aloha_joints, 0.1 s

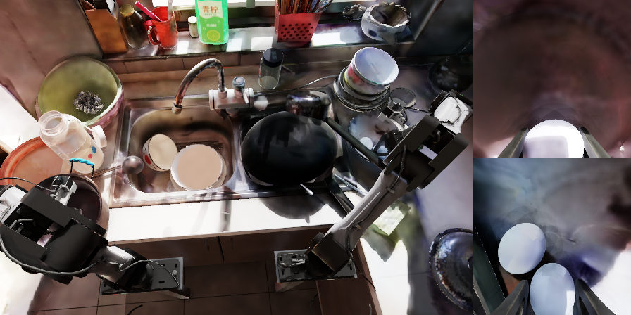R joints -48 139 117 -84 -20 -63, 316 -491 30, 9 43 -90, 22 -89 -40, 51. L joints 59 86 48 -48 10 64, 143 425 35, 16 -5 -99, -10 -99 3, 52. Camera -109 -16 859, 46 -3 -89, -6 -100 0
[1.025, 1.504, 0.829, -0.842, 0.172, 1.122, 0.56, -0.836, 2.426, 2.044, -1.460, -0.345, -1.097, 0.55]

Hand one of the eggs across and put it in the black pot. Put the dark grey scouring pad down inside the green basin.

[1.019, 1.504, 0.814, -0.798, 0.168, 1.116, 0.48, -0.838, 2.426, 2.059, -1.469, -0.344, -1.083, 0.54]
